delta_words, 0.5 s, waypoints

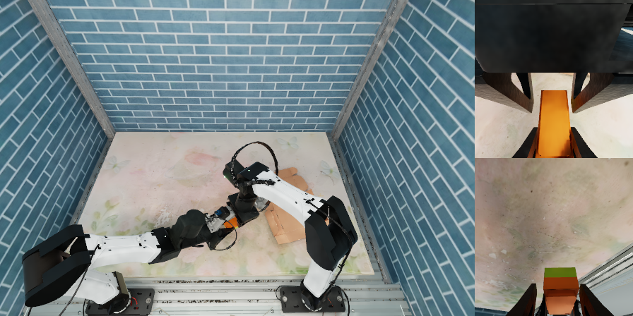R 14 774 348, -21 97 -12, 50 0 -87, 44. L -17 781 327, 75 49 44, 50 0 -86, 31. Camera 889, 1 78 63, 100 -2 0

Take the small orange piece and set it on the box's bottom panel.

R right 1 down 5 near 2 tipaway 0 close 44 L right 0 tipaway 0 open 29
